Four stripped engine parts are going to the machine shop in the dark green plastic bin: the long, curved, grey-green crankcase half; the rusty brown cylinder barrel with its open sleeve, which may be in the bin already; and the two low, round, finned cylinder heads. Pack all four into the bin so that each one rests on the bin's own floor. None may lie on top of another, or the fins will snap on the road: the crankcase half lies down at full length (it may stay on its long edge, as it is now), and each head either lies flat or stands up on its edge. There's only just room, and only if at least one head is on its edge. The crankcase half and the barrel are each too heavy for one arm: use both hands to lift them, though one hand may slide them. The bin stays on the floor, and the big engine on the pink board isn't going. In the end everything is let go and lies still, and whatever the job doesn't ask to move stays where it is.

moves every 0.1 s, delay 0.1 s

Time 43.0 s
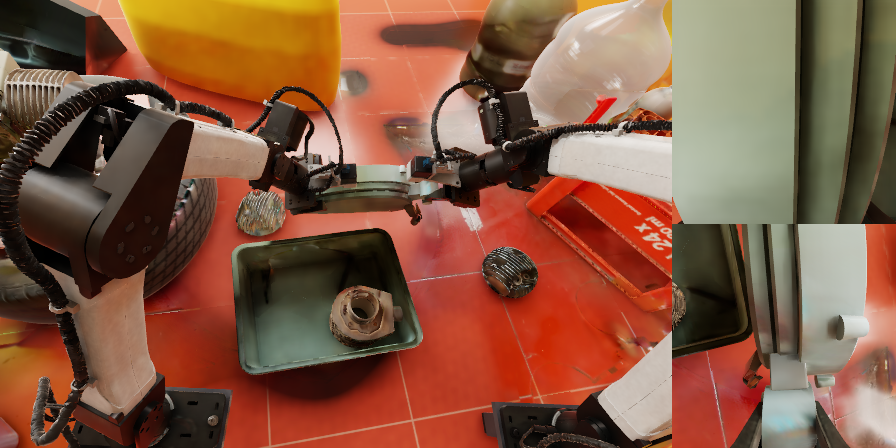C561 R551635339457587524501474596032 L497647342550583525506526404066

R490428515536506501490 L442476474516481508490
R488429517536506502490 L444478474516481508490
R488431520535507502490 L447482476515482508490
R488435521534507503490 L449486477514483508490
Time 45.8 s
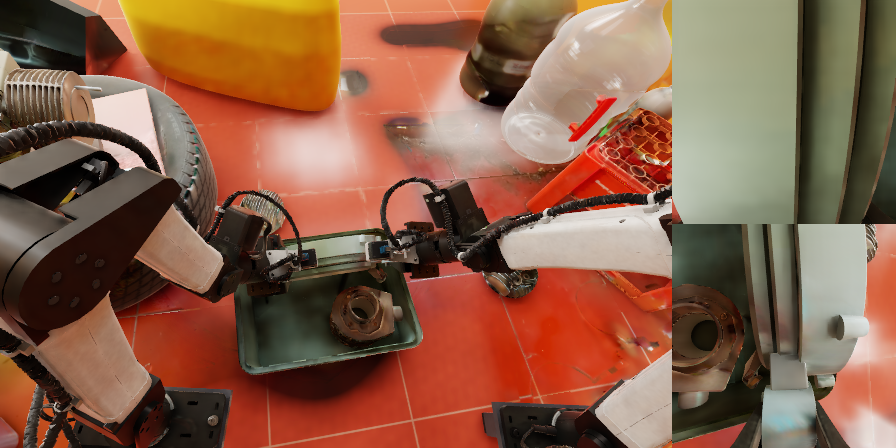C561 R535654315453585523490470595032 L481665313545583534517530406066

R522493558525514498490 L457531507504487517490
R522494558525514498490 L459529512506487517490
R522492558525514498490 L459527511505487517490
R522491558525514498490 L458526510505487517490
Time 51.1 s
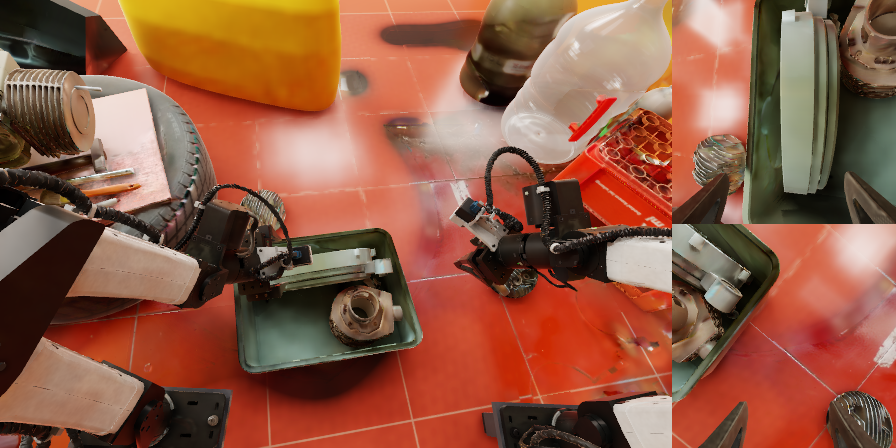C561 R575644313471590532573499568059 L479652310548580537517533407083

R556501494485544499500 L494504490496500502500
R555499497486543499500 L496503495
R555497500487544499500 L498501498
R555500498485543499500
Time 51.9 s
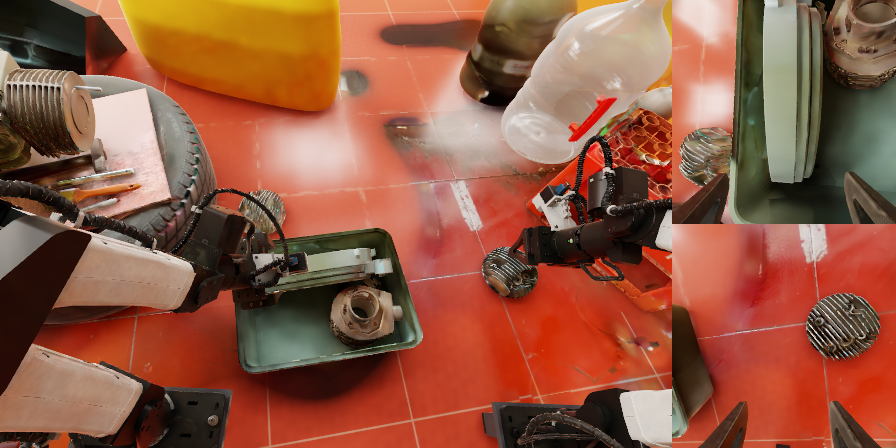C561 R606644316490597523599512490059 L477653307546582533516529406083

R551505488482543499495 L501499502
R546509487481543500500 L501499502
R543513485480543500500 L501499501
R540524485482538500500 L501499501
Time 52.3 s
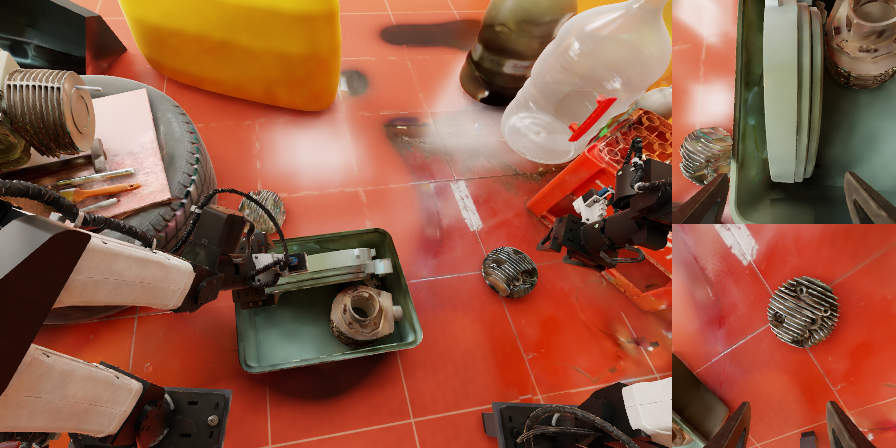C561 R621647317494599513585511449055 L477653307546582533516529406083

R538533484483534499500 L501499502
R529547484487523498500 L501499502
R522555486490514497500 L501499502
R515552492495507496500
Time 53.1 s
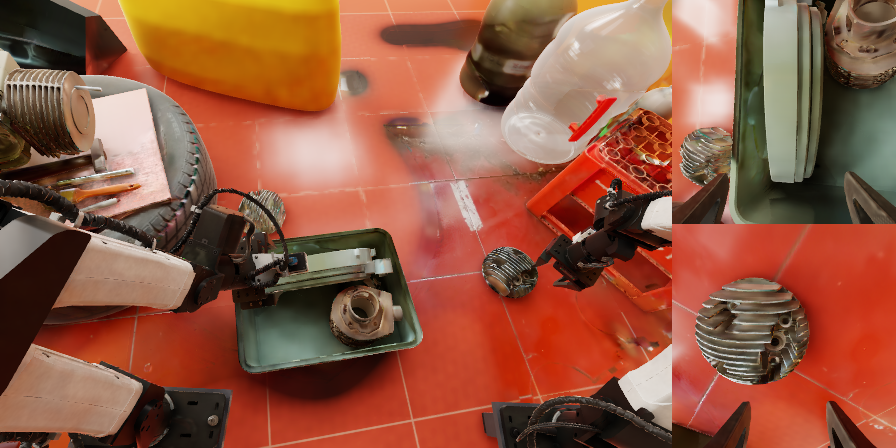C561 R630672315493600502568506427055 L477653307546582533516529406083

R508509492497502495500
R506507489496502496500
R506506488495502496500
R505506487495502496500
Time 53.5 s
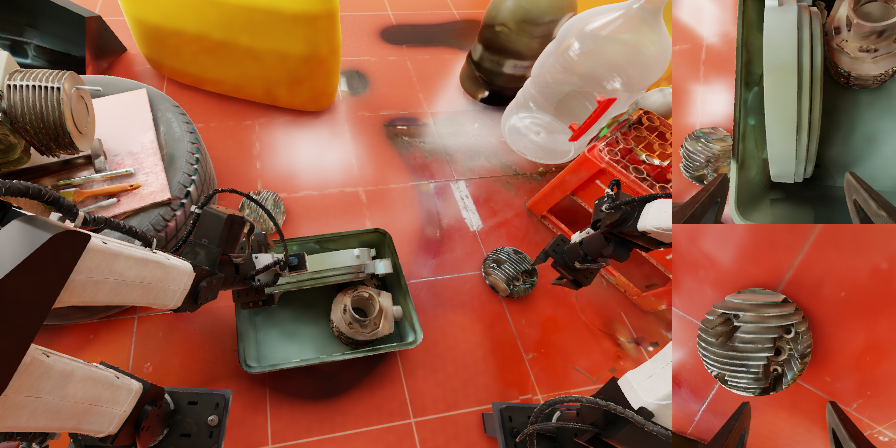C561 R631672316494600504568507427055 L477653307546582533516529406083

R505506486494502497500
R504505487495502497500
R503503491496502498500
R501501494
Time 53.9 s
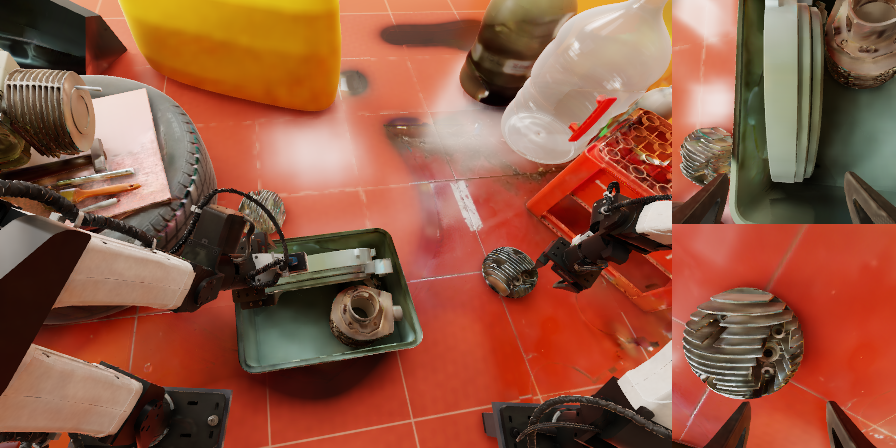C561 R632674314497600500567502426055 L477653307546582534516529406083

R500500497
R499500498
R498500499
R498500499
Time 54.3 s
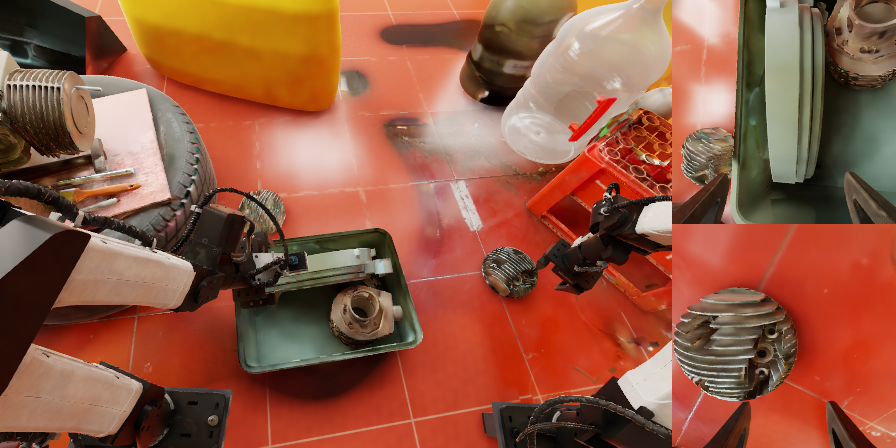C561 R632674313498600500567501425055 L477653308546582534516530406083

R498500499
R498500499
R498500499
R498500499
R498500499
R498500499
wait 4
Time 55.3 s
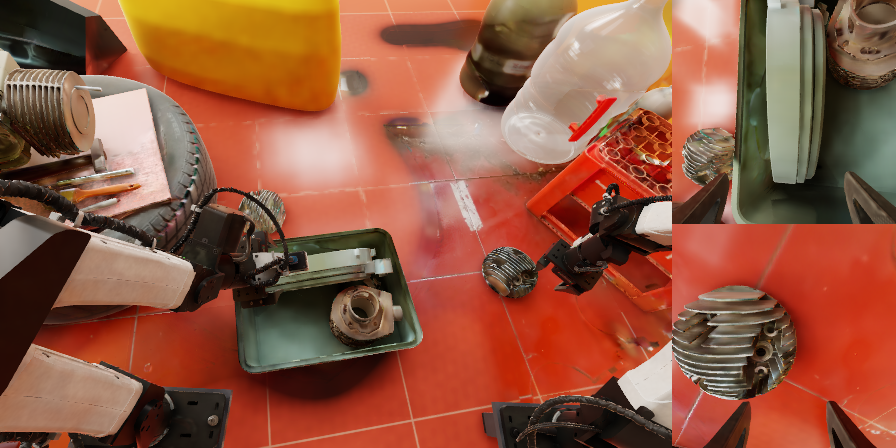C561 R632674313498600499567501425055 L477653308546582534516530406083

hold
R501502500500499501500
R502504499500498500500
R503511498501496500500
R506515498501495500500
R507517500502495500500
R508517503503496499500
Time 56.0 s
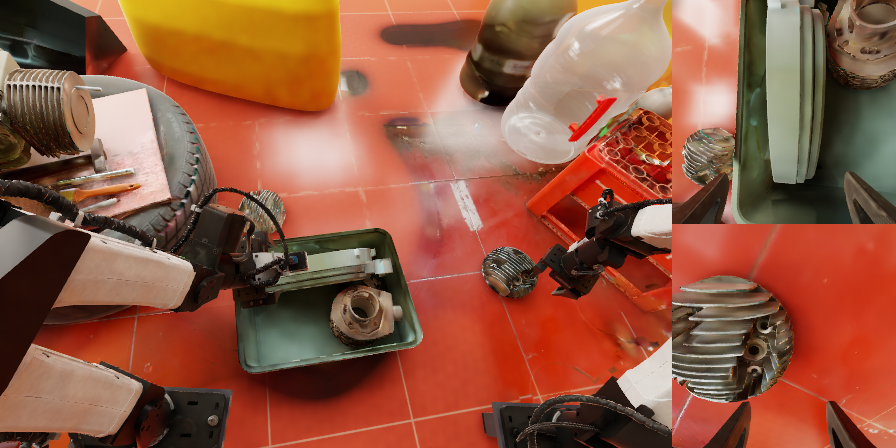C561 R632678310496600495568499427054 L477653308546582534516530406083

R508512508505497498500
R508509511506497498500
R508506512506498498500
R508505511506498498500
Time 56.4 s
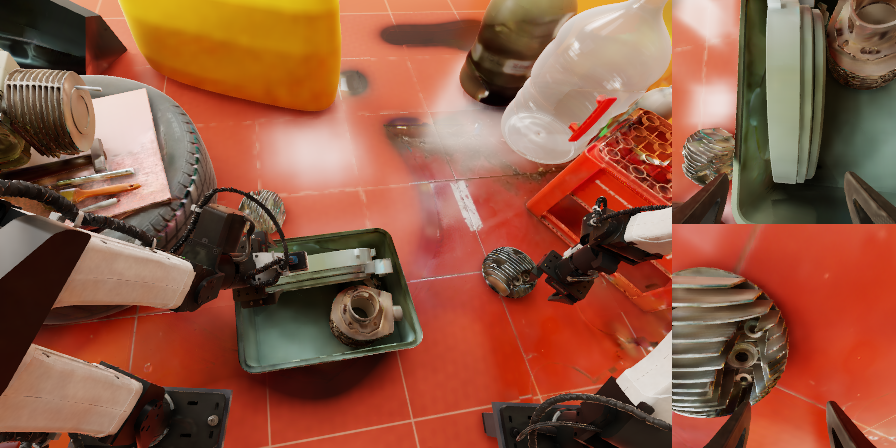C561 R632682309495600494569499427054 L477653308546582534516530406083

R507502511505498498500
R507501511506498498500
R507500511505498498500
R507500511505498498500
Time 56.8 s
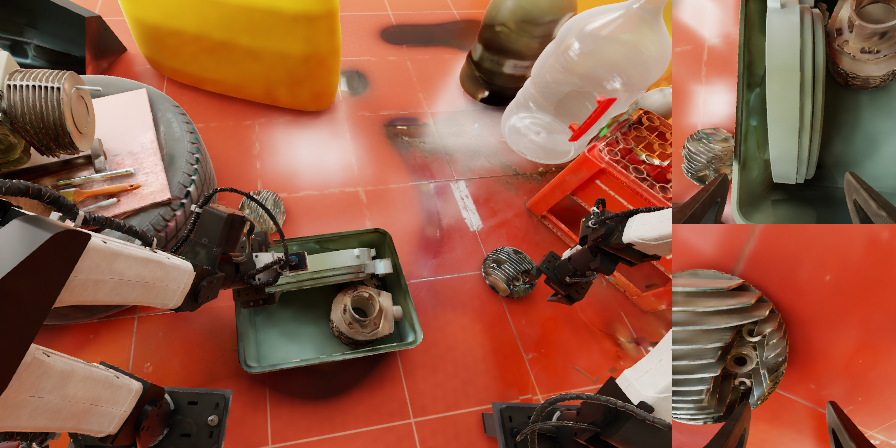C561 R632683309496600495569499427054 L477653308546582534516530406083

R506500510505498498500
R506500509504498498500
R504499507503499499500
R502499504
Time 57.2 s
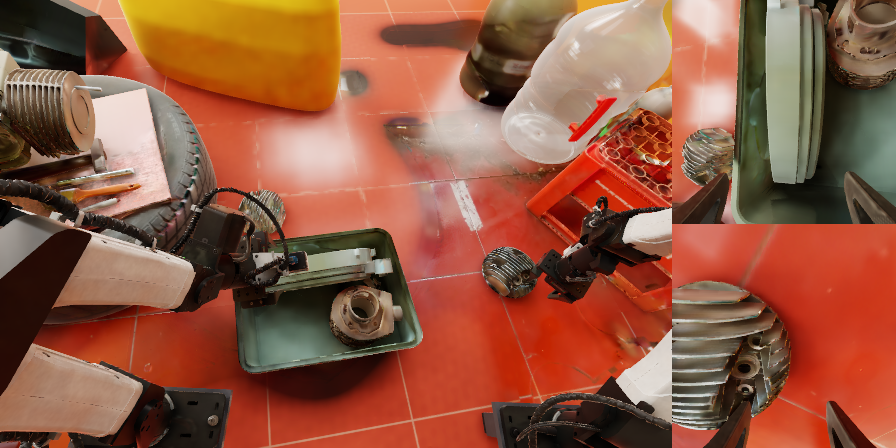C561 R633683311497600498570501429054 L477653308546582534516530406083

R501499503
R501499502
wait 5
R501506501
R500514500
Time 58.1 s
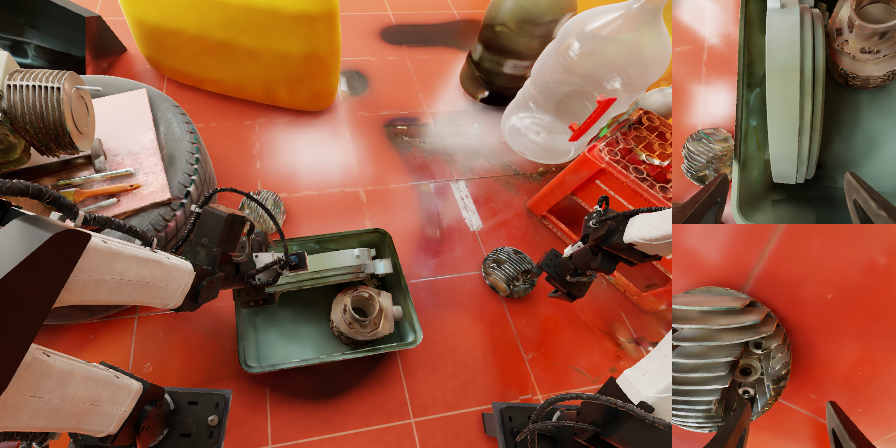C561 R634683312498600499570501429054 L477653308546582534516530406083

R500519500
R499518499
R500514501
R502508504
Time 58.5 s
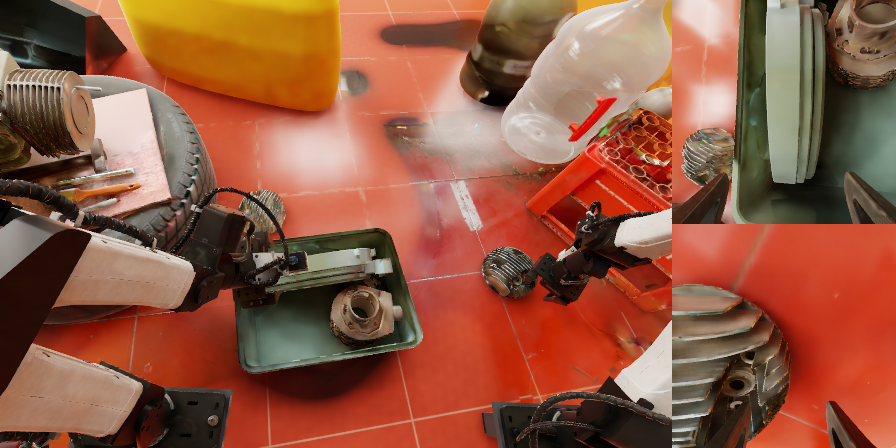C561 R633689310497600497570500429054 L477653308546582534516530406083

R502507504
R501507503
R500509501
R500510500
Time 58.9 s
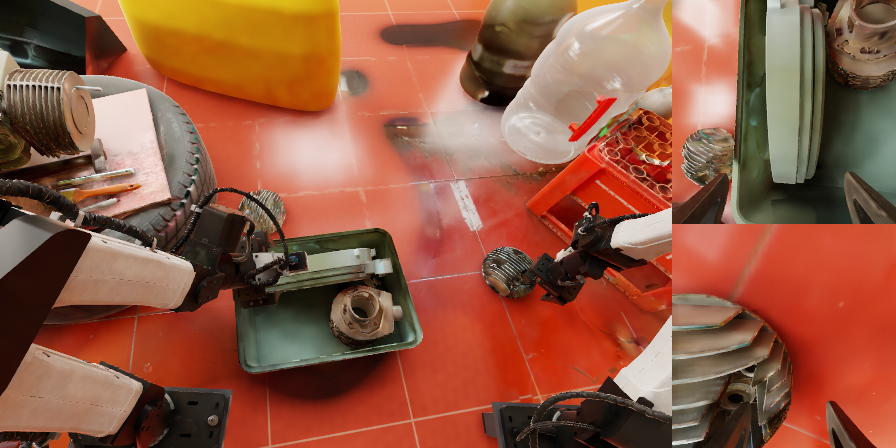C561 R634691311497600498570501429054 L477653308546582534516530406083

R500509500
R500506501
R501503502
R501502502
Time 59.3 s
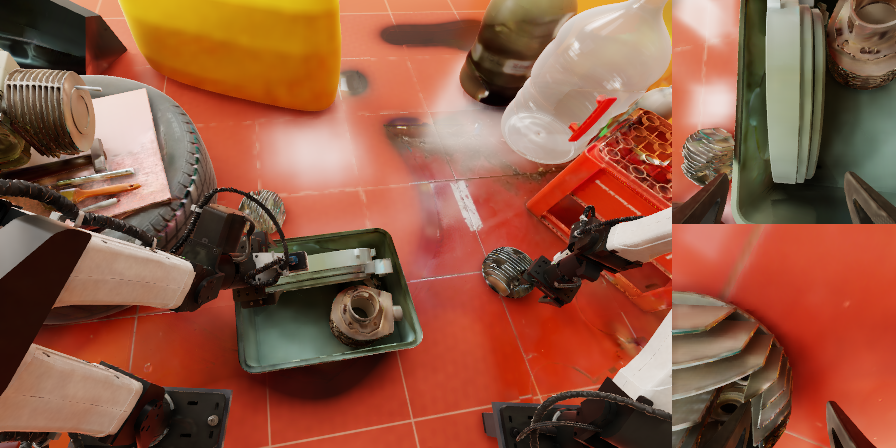C561 R633692311497600498570500429054 L477653308546582534516530406083

R501502502
R501502502
R501502502
R500502501
R500502501
R500502501
R498502503501500500470
R495502506501500500470
R496500505500500499460
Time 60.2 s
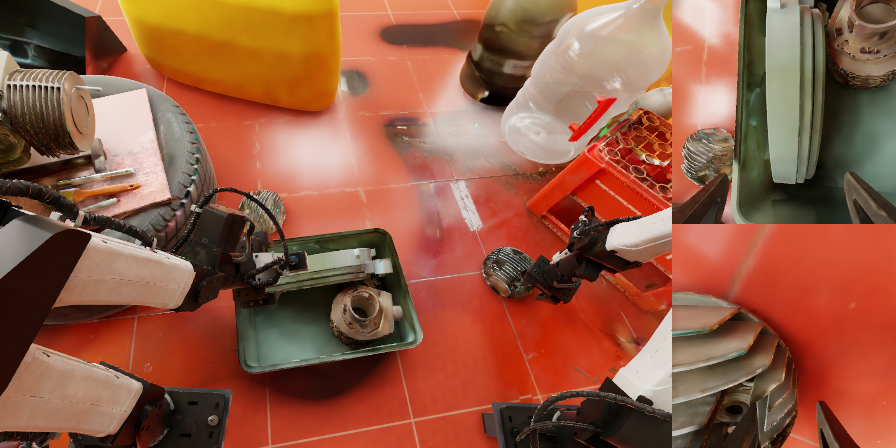C561 R633693312496600500570503429025 L477653308546582534516530406083

R496500501499500499475
R494499500499500501482
R494498501499500501482
R494498501499500501482
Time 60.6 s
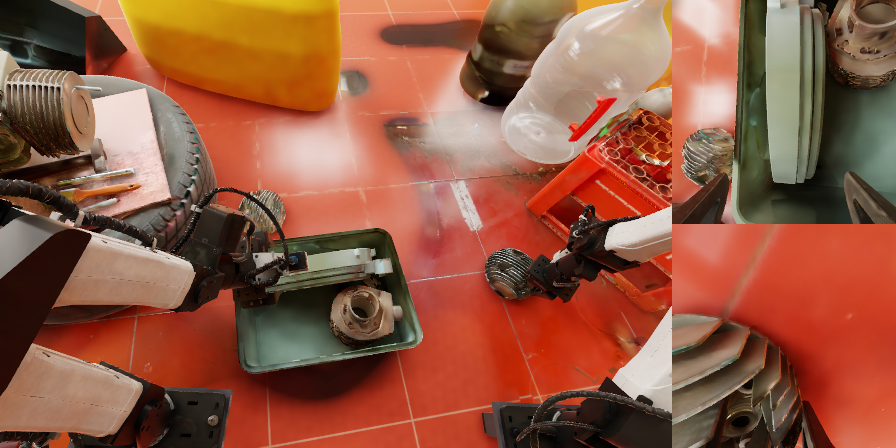C561 R634693312498600499570501429019 L477653308546582534516530406083

R494498500
R494498501
R494498500
R494498500
R495498500
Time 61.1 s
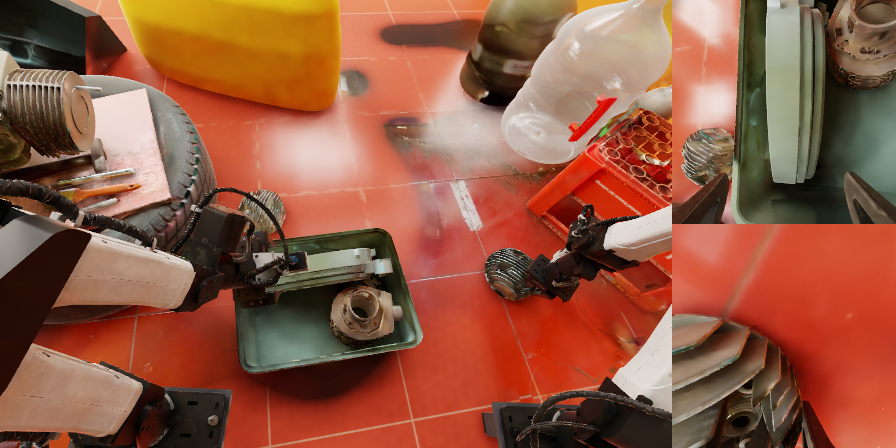C561 R634693312499600499570500428019 L477653308546582534516530406083

R495498500
R496499499
R497499499
R498499499
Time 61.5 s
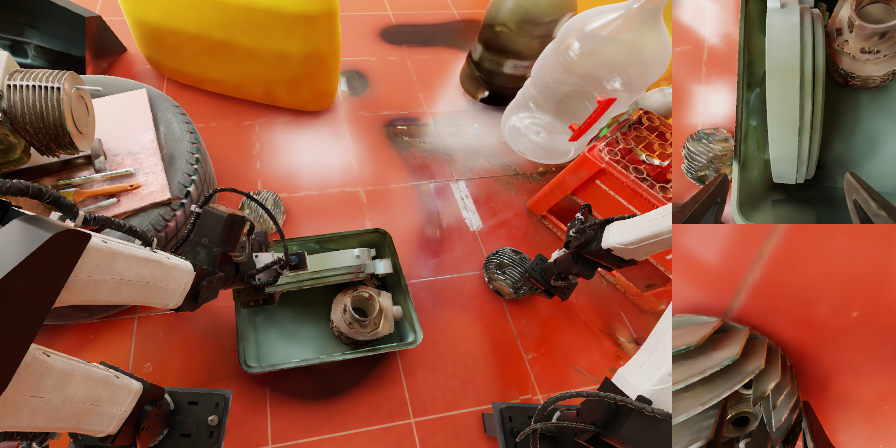C561 R633693313499600499570500429019 L477653308546582534516530406083

R498499499
R498499499
R499499499
hold
R501499501
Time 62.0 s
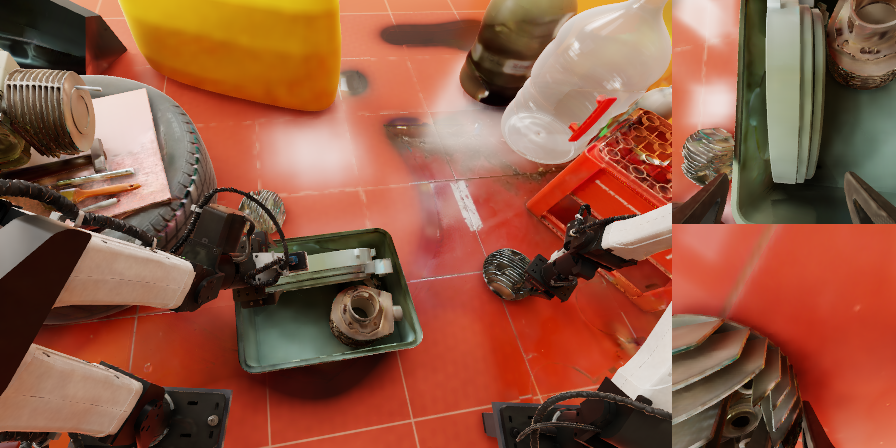C561 R633693312498600498570500429019 L477653308546582534516530406083

R501499501
R501495501 L502499499499499499500
R501492501 L504497498498498498500
R501481501 L509493496494495496500
R500471501 L514489494491492495500
R501445501503497502490 L522482490486488492500
R504422505506494503490 L525478486482485490500
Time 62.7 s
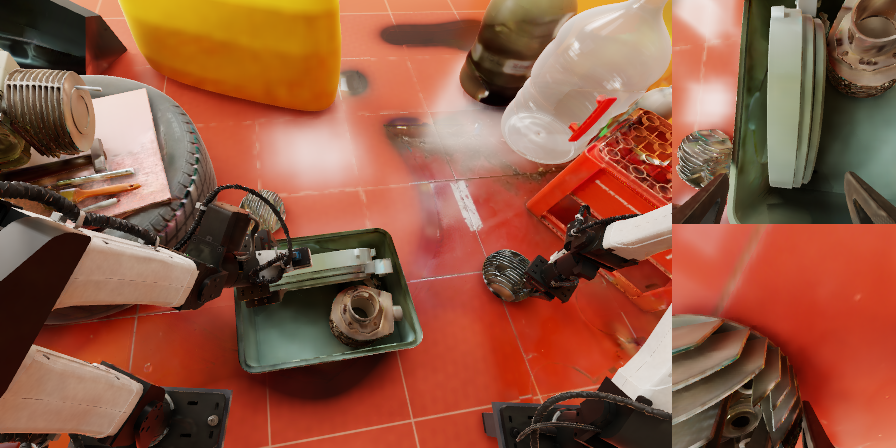C561 R631690310495600495570500429019 L481651307548581532522524405083

R505406510509490505490 L527476483478482488500
R505401509510488506490 L527477479474480488500
R492407499508486509490 L528478477472479488500
R478413489506484511490 L528477477471478488500
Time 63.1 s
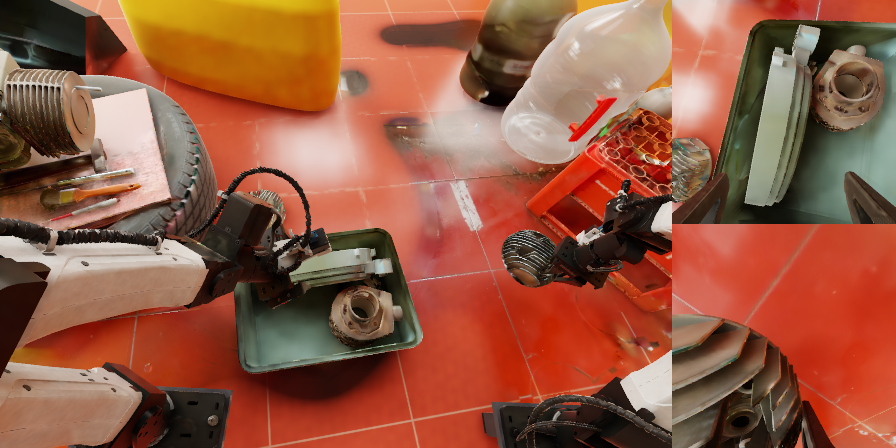C561 R632663313491599504576510435019 L492643304554580525537504407083

R457425483506481513490 L528476477471478487505
R442434479508480514490 L528474478472477487505
R428451474509480515490 L528473479472477487500
R416465470508479516490 L529472480472478487500
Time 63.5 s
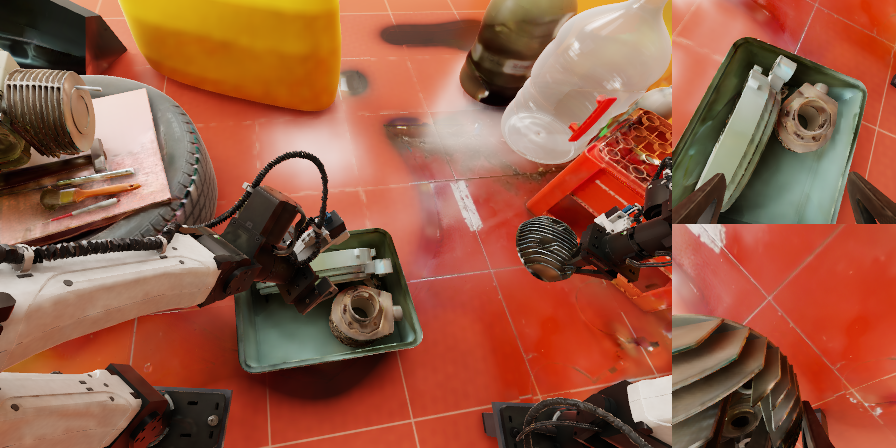C561 R620643308480598508583521449019 L502636299561578517552477418087

R413474469508480516490 L530471482473478487500
R415476472509482515490 L530470482473478487500
R418475476511484515490 L531469483473478487500
R419474479511487516490 L531468484474478486500
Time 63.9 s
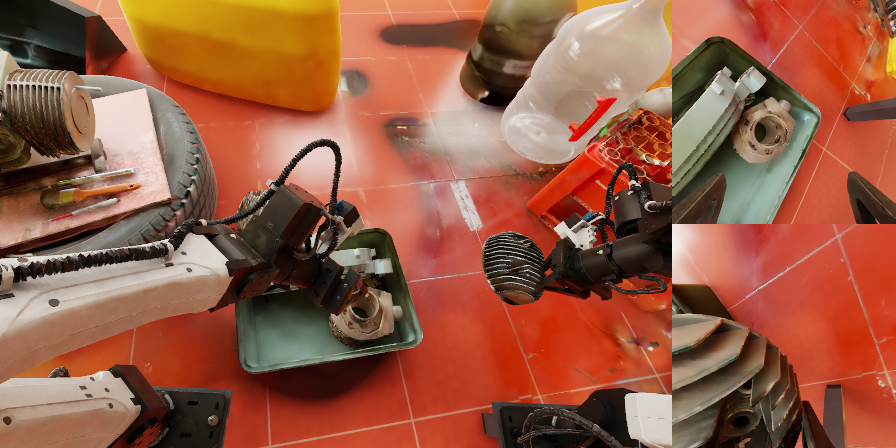C561 R593637296467594506589533470019 L512629294568573510562451438087

R419475480510488517490 L531467486474478486505
R418476480510489517490 L532466486475478486505
R434486488509493516490 L535466491477478484500
R449495496509497514490 L538466494478477483500
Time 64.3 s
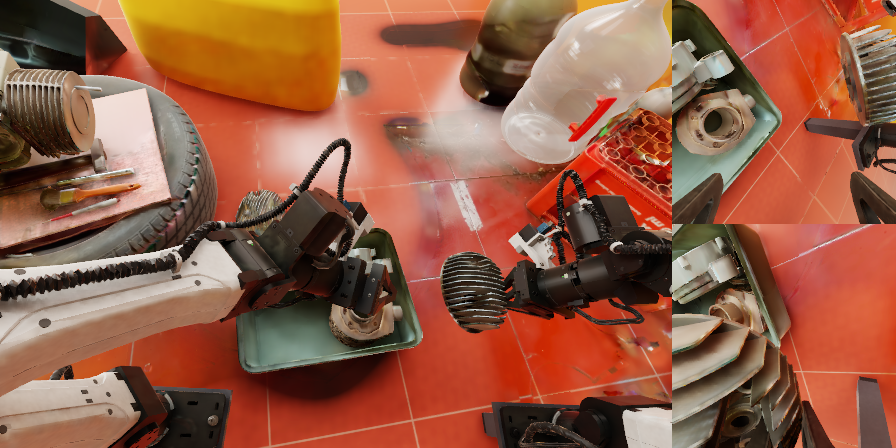C561 R569633284457590501589543488019 L521623288573568505566433466092

R470503510509502511490 L535473500485482486500
R481506519511503509490 L532480504491487489500
R485504523512502509490 L526490509497490493500
R487504524511501508490 L521497510500493496500
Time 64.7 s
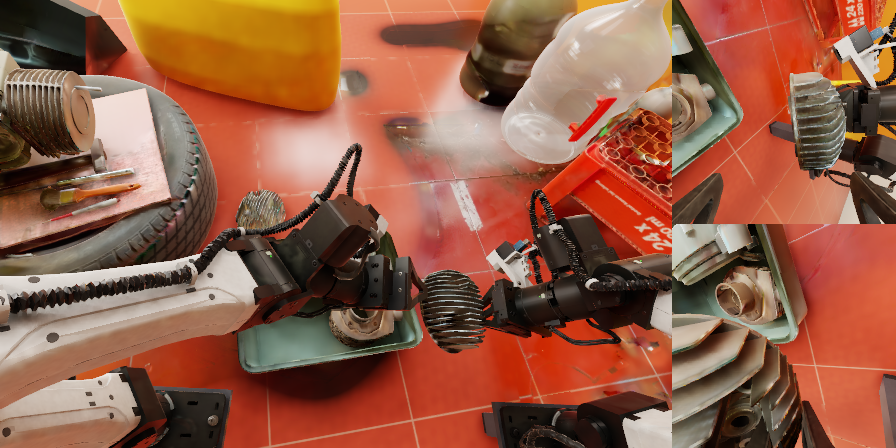C561 R565638281454589501588546485019 L531619285579562504561423485092

R487503522511500508490 L517499510502494498500
R487501521510499508490 L515497511504495497500
R488498520510499508490 L513495511504495497500
R488496520510499507490 L510494510504496498500
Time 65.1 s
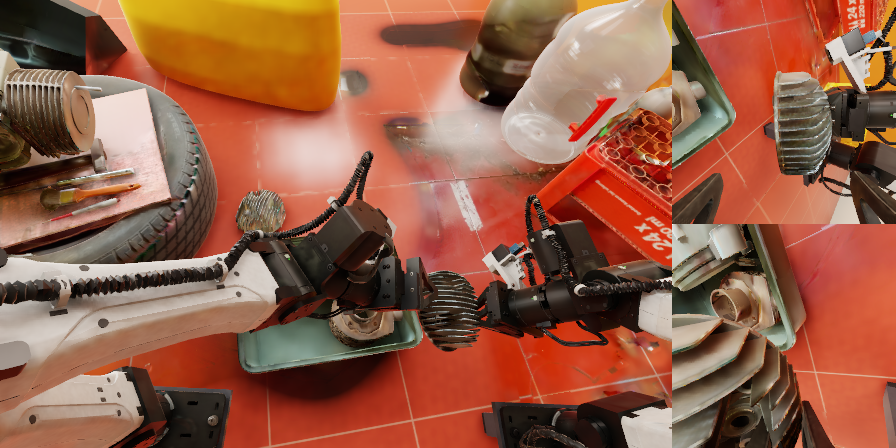C561 R565642282454589502588546485019 L534621285579561503561422487092

R488494519510499507490 L508493510504496498500
R488493518510499507490 L507493509505496498500
R488492517509499507490 L505494508505496498500
R488492516509498507490 L505495508504496499500
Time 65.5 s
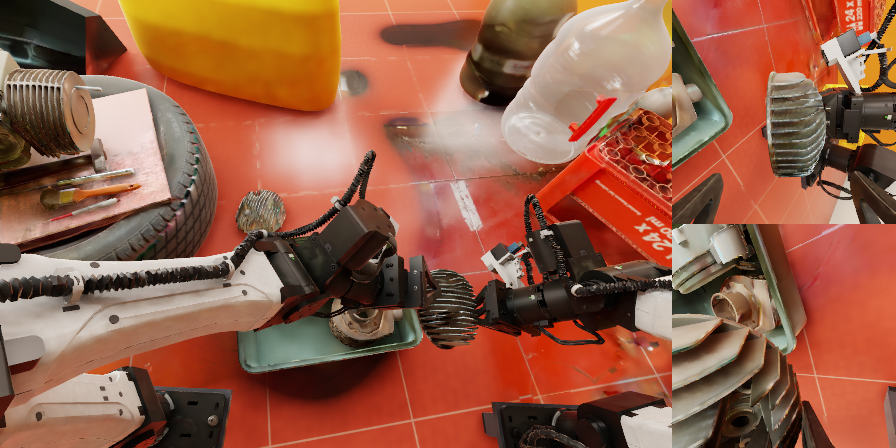C561 R565642283454588503587546485019 L535620286579561504561422487092

R489492515509498507490 L504495508504496499500
R489493515508498507490 L503496507503497499500
R491494513507499505490 L503496505503498499500
R494495511506499504490 L502497503
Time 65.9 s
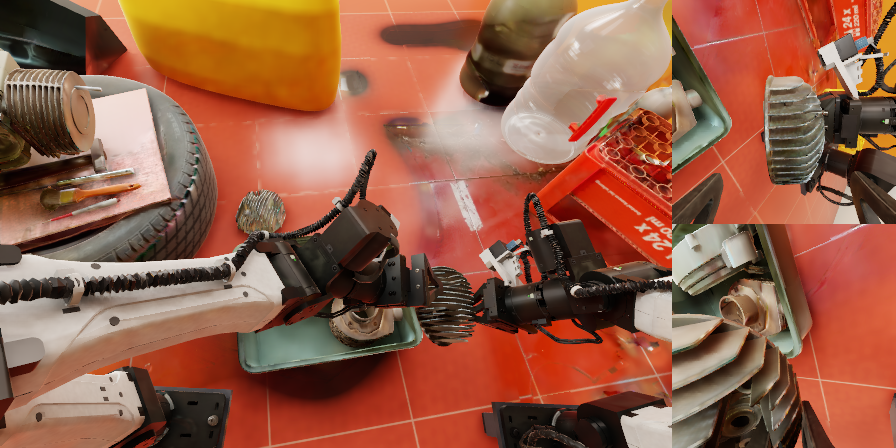C561 R563641285450586506585551488019 L536620287579560508561422487092

R496496507504500502490 L501498501
R499498504
R500499502
hold
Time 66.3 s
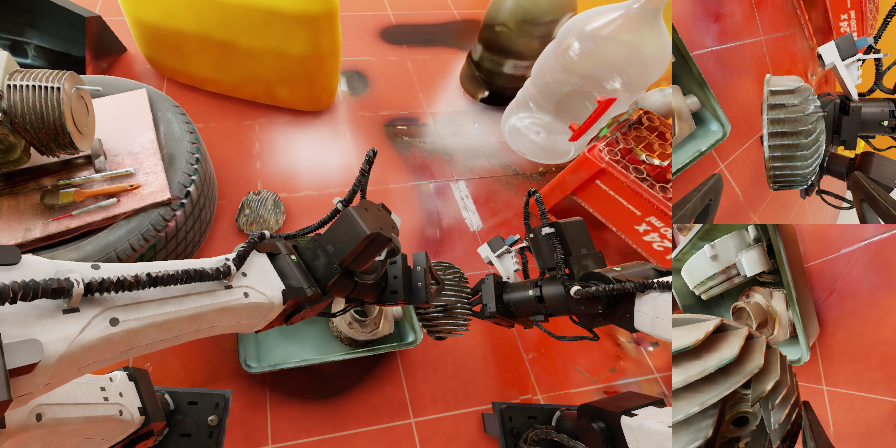C561 R562640287448585509584553490019 L536619288579560509561422486092

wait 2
L503501498
L505503497
L513506493
L519510491
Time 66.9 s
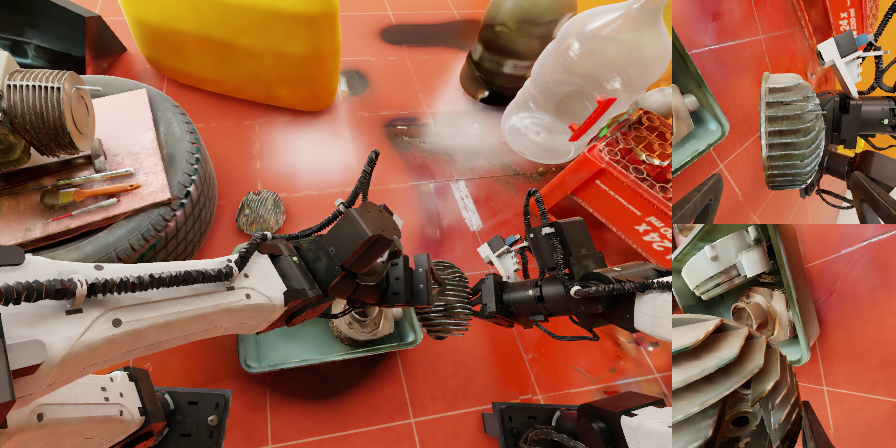C561 R562640287448585509584553489019 L537620286580560508561422486092

L526515494
L529518499
L528518505
L526516507
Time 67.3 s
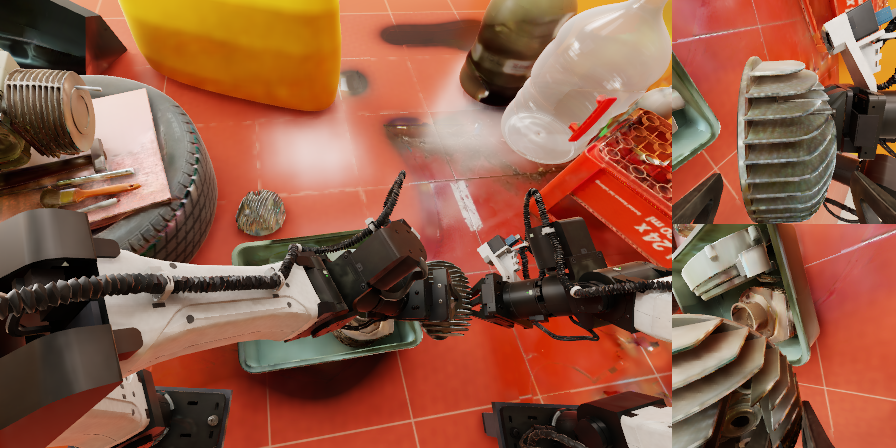C561 R562640287448585509584553489019 L546627284579561507562423486092

L519509507
L513505505
L507502504
L504502502
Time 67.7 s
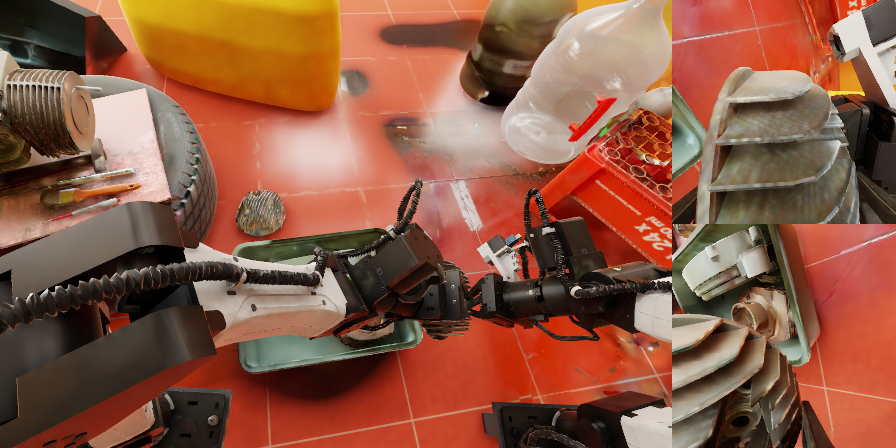C561 R562640287448585509584553490019 L551629285579560508561422486092

L503502501500499501488
L503500500500500501488
L502501500500500501479
L499504500499500502485
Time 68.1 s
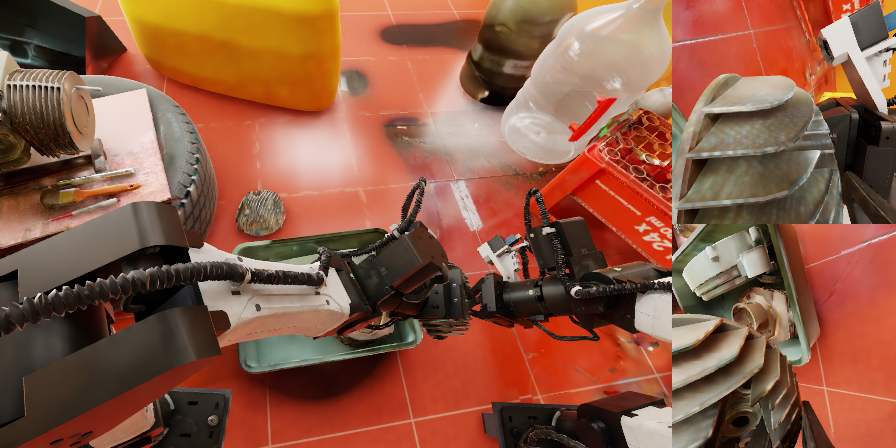C561 R562640287448585509584553490019 L552628286580559509560421485074

L499505499499500502492
L500502499
L500502498
L500502498
L500502498499500500460
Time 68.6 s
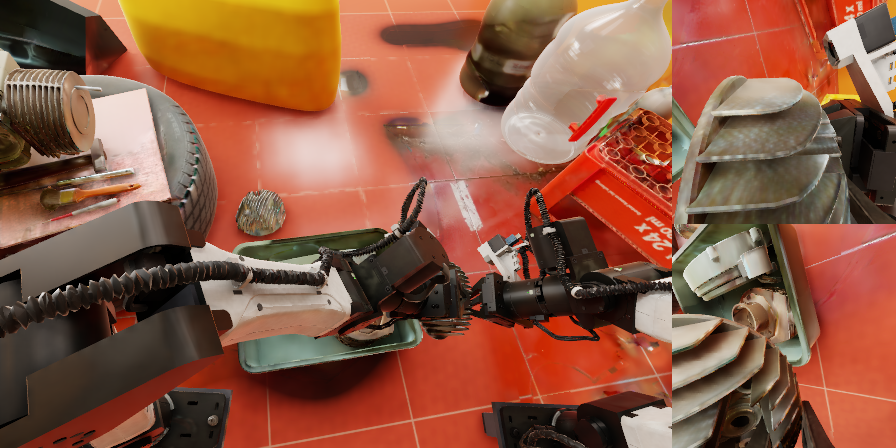C561 R562640287448585510584553490019 L552629286579560510561422486067

L500502499499500501460
L500502499499500501460
L500502499
L500502499
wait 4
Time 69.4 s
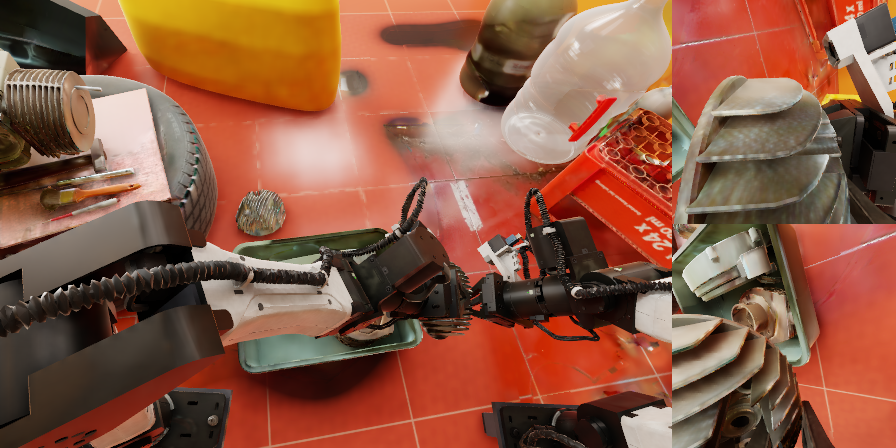C561 R562640287448585510585552489019 L552629286579560510561422486066

hold
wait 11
R500500500500500500514 L499500499
hold
R500500500500500500506 L499497499
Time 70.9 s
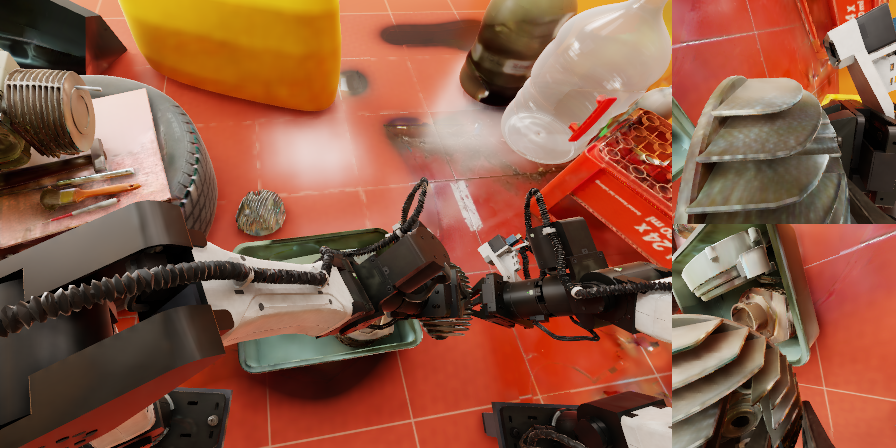C561 R562640287449585509585552490030 L550632285576564509565425489066

R499499500501500501495 L505484502503501495490
R502502501 L513466505506502489490
R505503501501501496500 L518455509508502485490
R514492498500502496500 L519454509508502485490
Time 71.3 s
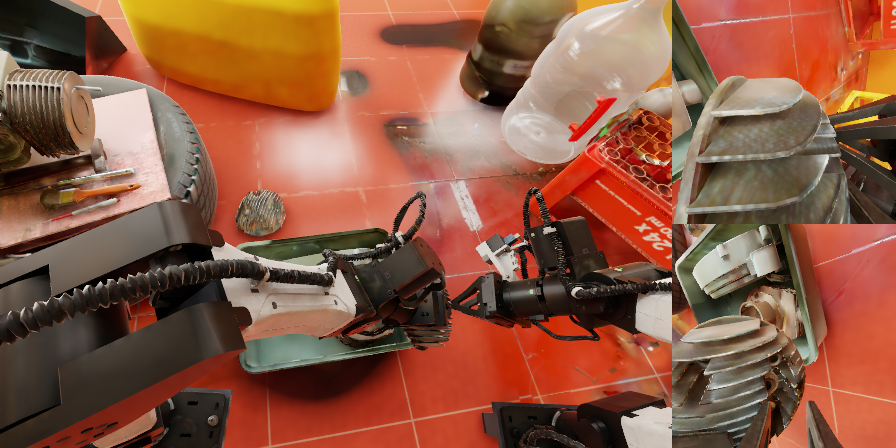C561 R560639287445583510582556491026 L547638283569572505572431492066

R521480495500502496500 L519453510508502484490
R532465494499501496500 L520452510509502483490
R539458491497500496500 L521451511509502483490
R537468489493498496520 L500455511510498493490
